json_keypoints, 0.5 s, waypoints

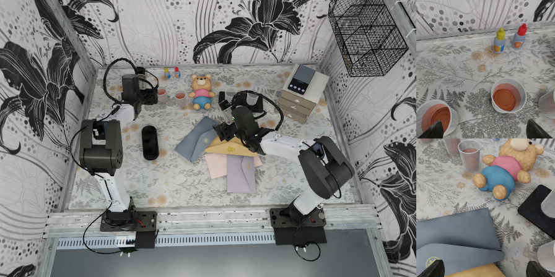R 362 -47 112, 66 47 -59, 58 -81 0, 76. L 525 266 120, 79 -13 -60, -15 -99 1, 76. Camera -166 21 995, 46 -1 -89, -3 -100 0
{"right": {"points": [282.8, -103.1, 183.3, 333.8, -8.2, 112.0, 389.5, -86.3, 112.4]}, "left": {"points": [430.0, 281.5, 191.3, 517.8, 218.7, 120.1, 532.4, 313.7, 119.2]}}

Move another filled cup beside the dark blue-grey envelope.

{"right": {"points": [282.8, -103.1, 183.3, 333.8, -8.1, 112.0, 389.5, -86.4, 112.4]}, "left": {"points": [434.5, 262.0, 164.1, 513.3, 188.2, 93.0, 540.8, 280.6, 92.8]}}
